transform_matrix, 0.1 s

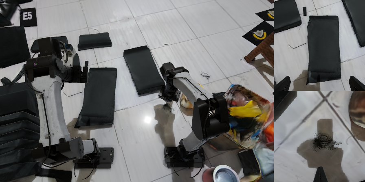R 266 -159 91, 0 -2 -100, -41 -91 2, 0. L 281 271 311, 49 -2 -87, -2 -100 1, 95. Camera -121 9 876, 50 0 -87, -1 -100 0
right matrix: 0.910 -0.415 -0.003 0.266 -0.415 -0.910 -0.017 -0.159 0.004 0.017 -1.000 0.091; gripper: 0.000
left matrix: 0.871 -0.022 0.491 0.281 -0.015 -1.000 -0.019 0.271 0.492 0.009 -0.871 0.311; gripper: 0.095

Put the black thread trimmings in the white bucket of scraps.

right matrix: 0.920 -0.392 -0.002 0.271 -0.392 -0.920 -0.002 -0.161 -0.001 0.003 -1.000 0.081; gripper: 0.042
left matrix: 0.870 -0.022 0.492 0.281 -0.015 -1.000 -0.019 0.271 0.492 0.009 -0.871 0.311
